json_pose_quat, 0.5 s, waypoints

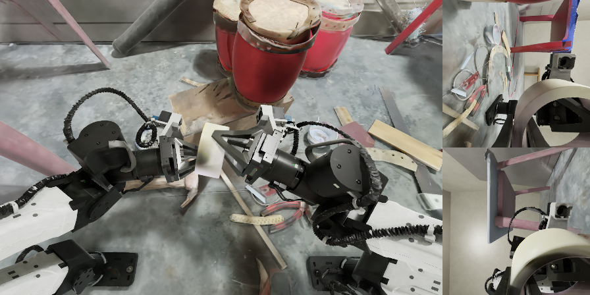R 218 9 272, 42 90 13, 1 14 -99, 14. L 223 36 190, 23 -96 -15, -1 -16 99, 14. Camera 55 0 562, 45 1 -89, 2 -100 -1
{"right": {"position": [0.218, 0.009, 0.272], "rotation": [0.737, -0.641, 0.160, -0.143], "gripper": 0.014}, "left": {"position": [0.223, 0.036, 0.190], "rotation": [0.646, 0.755, 0.072, 0.090], "gripper": 0.014}}

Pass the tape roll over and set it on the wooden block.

{"right": {"position": [0.218, 0.008, 0.277], "rotation": [0.744, -0.633, 0.156, -0.145], "gripper": 0.006}, "left": {"position": [0.225, 0.036, 0.194], "rotation": [0.647, 0.753, 0.073, 0.095], "gripper": 0.007}}
